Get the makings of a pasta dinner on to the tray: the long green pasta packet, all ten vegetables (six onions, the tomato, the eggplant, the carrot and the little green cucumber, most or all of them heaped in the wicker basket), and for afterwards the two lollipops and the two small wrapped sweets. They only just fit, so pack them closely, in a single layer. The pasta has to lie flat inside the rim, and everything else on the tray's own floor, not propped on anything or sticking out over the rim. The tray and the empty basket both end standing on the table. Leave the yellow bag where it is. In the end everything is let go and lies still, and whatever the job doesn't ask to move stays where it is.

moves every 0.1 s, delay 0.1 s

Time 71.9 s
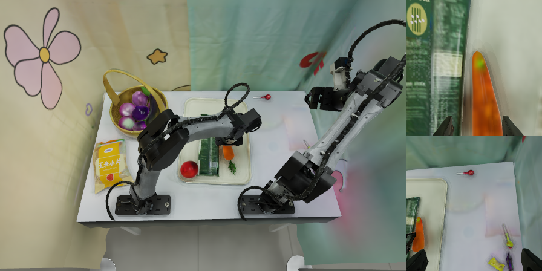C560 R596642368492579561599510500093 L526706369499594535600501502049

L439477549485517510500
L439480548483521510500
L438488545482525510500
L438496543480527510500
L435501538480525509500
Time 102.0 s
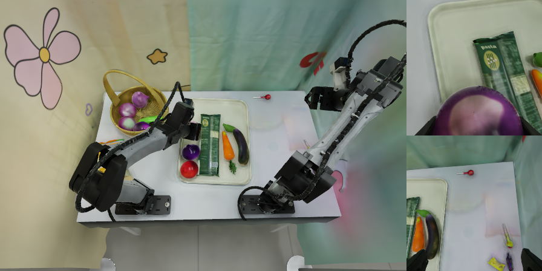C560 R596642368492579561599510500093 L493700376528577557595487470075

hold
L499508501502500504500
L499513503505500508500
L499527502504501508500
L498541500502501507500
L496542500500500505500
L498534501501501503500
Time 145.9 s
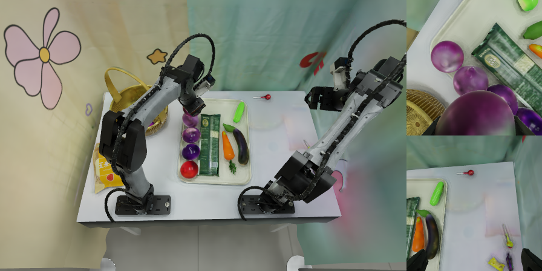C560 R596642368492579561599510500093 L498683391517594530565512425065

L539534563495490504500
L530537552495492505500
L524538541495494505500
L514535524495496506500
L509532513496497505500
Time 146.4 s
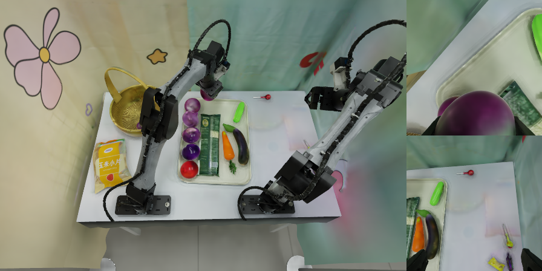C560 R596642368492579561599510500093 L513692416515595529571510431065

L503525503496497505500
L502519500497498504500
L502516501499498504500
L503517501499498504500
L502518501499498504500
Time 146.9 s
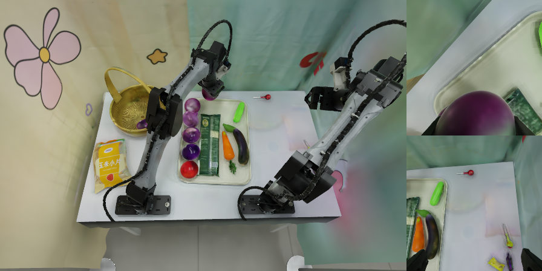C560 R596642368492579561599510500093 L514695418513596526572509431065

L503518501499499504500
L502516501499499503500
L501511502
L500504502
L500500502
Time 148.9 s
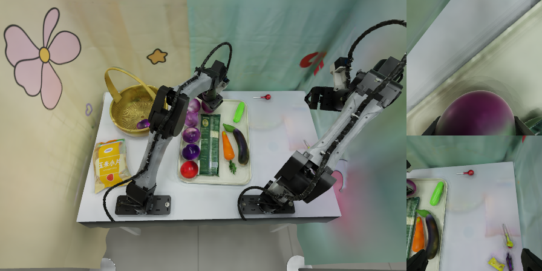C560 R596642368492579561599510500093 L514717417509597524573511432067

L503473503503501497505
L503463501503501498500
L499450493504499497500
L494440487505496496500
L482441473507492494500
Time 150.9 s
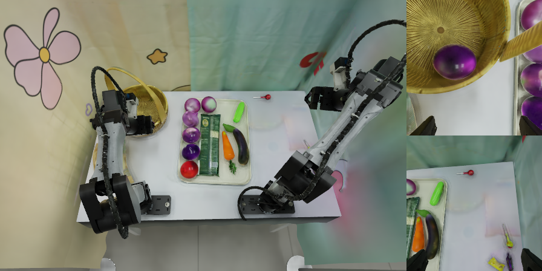C560 R596642368492579561599510500093 L446690370522588543597475500082

L482509520480518497500
L483507521482518498500
L483510521481517499500
L484514519480517500500
L491514509484513500500
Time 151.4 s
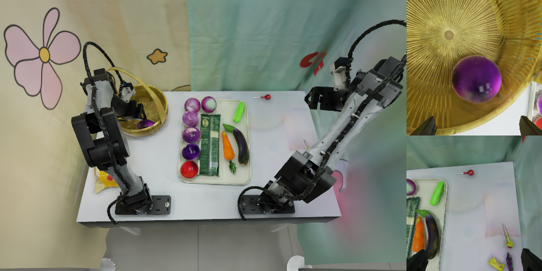C560 R596642368492579561599510500093 L437696384530594514595471490082

L498514499488510499500
L502508490491507498500
L503502492494505498500
L503499495496504499500
L503499495497503499500
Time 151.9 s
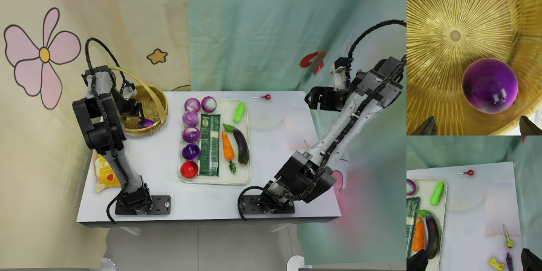C560 R596642368492579561599510500093 L435701386530595502594471485082

L503499495497502499500
L503498495497502498500
L502499496497502499500
L502499498
L502501498
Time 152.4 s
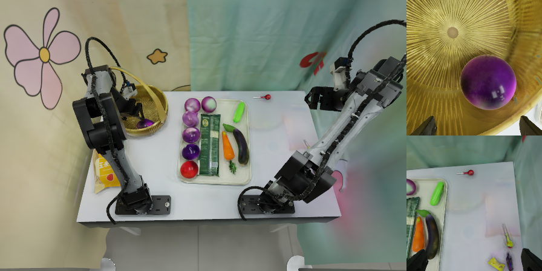C560 R596642368492579561599510500093 L435700385530595500594470484082

hold
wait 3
L504504503500494498500
L509508505500488496500
L516518507500483495505
L522527508499479493505
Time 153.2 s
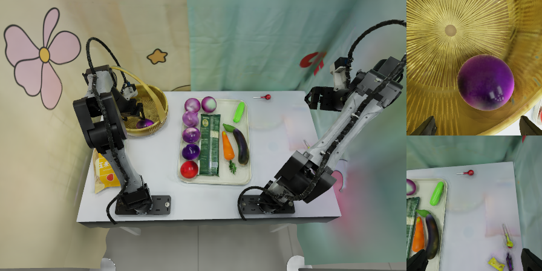C560 R596642368492579561599510500093 L436702385531595499594469488083

L522532508500483494500
L517531510502488496500
L511527510503492497500
L508524509503494498500
L505515507503495498500
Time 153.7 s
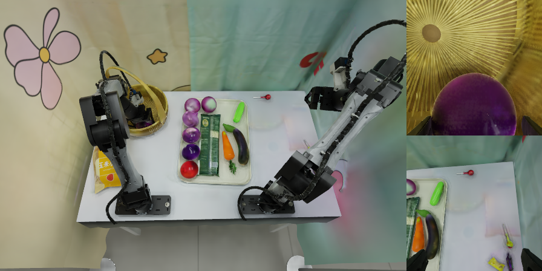C560 R596642368492579561599510500093 L443713386535594501594465500086

L503510503501496498500
L502506501501496498494
L502504501501497498494
L502503500501497498488
L502503499500497498488
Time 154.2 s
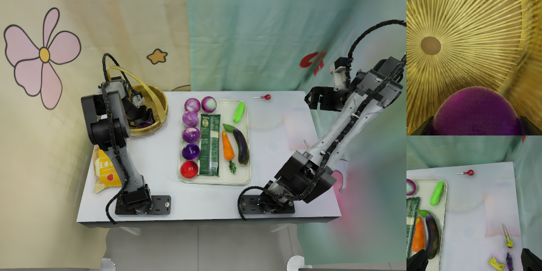C560 R596642368492579561599510500093 L444715388535594504594465501080

L500494498501497498488
L497484498501497498488
L495471498505494496488
L493458498508492495494
L492447498512488494494
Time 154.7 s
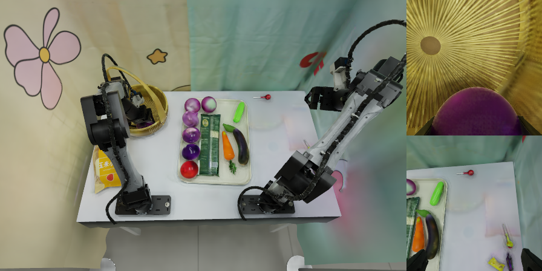C560 R596642368492579561599510500093 L444714388537593506593463504075

L492444498514487494494
L496447495514486493504
L498451492513486492500
L503452485513486492500
L506450481513486493500
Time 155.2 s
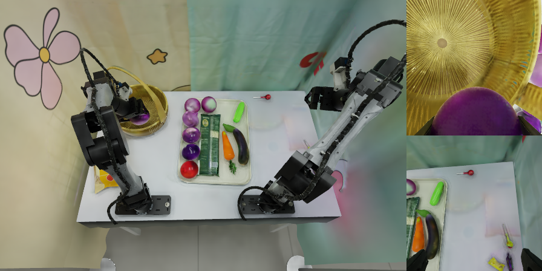C560 R596642368492579561599510500093 L441695387540587527589455512075

L518450470513486495500
L528450463513486497500
L544459463510487500500
L556466470508488502500
L561482486503488503500
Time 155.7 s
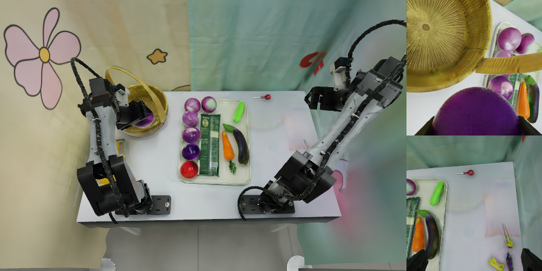C560 R596642368492579561599510500093 L453677373539580546585449516075

L556493501500484504500
L555503523498479503500
L556507539498476502500
L556508554498473500500
L557500565501471497500
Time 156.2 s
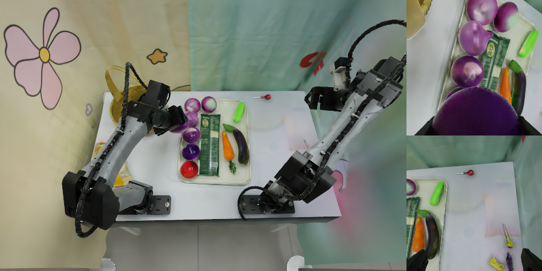C560 R596642368492579561599510500093 L484681369534586539586455524075

L558494572502471494500
L560492574502472492500
L559498574499473492500
L557505570496475493500
L550509564495477495500
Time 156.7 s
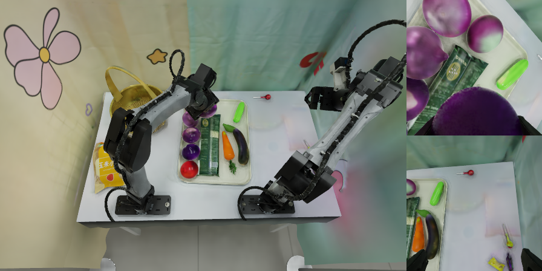C560 R596642368492579561599510500093 L511688394526589536575457551075

L542512556493478497500
L531514546492481499500
L523515539492483501500
L512515525493487502500
L505515515495490503500
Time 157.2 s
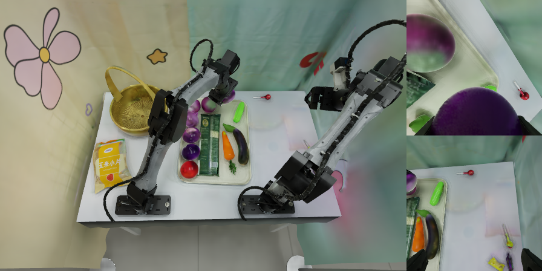C560 R596642368492579561599510500093 L530697416524591533559460570075

L498509504496493503500
L497500503499495503500
L497495503501497502500
L497494504503498502500
L497495505503499502500
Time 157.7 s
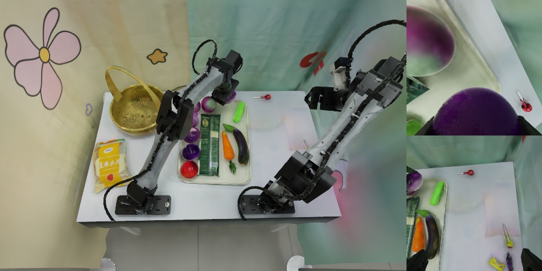C560 R596642368492579561599510500093 L531701417521594528555465576075

L497495505503499502500
L498495505503499502500
L498496504
L499498503
hold
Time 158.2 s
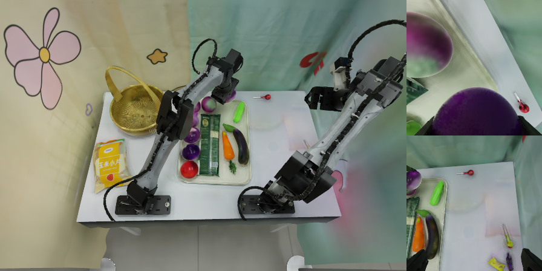C560 R596642368492579561599510500093 L530700418519593530555464576075

hold
hold
hold
L501509500501503499500
L502518500503506498500
L502530499502506498500
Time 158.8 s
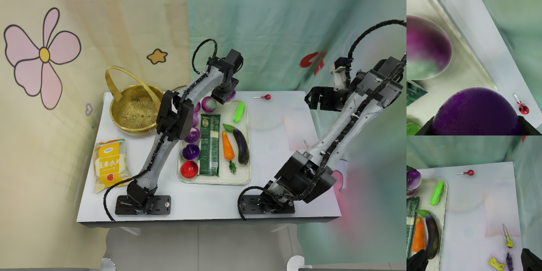C560 R596642368492579561599510500093 L530702418518593531555464575075

L503528501504505497500
L507512507506504495500
L508505509507503494500
L508496508506503494500
L505495505504502496500
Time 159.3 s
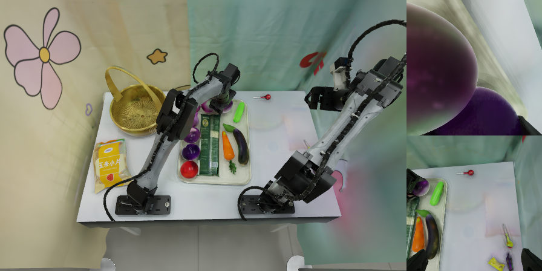C560 R596642368492579561599510500093 L529716417518594529558466574075

L503493502503502497514
L502493501502502497509
R499506507499496498494 L498483496501502498505
R498512514498493496494 L495472492501502498500
R498529529497486492488 L484453483503504500500
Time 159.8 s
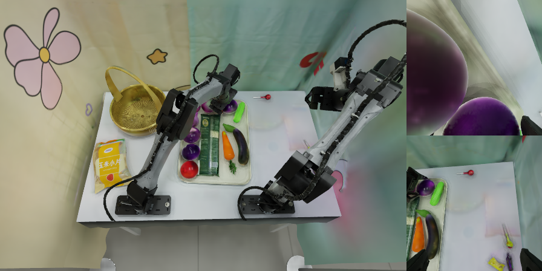C560 R596642368491579561600510501089 L530716418520593531558463573085

R498544542495480489488 L475436475504506501500
R499558556494474486488 L457429465507512506500
R502563565494470483488 L444431459510517509500
R502566569496467481488 L430444455512520514500
R502566570497465481488 L423453458514522517500
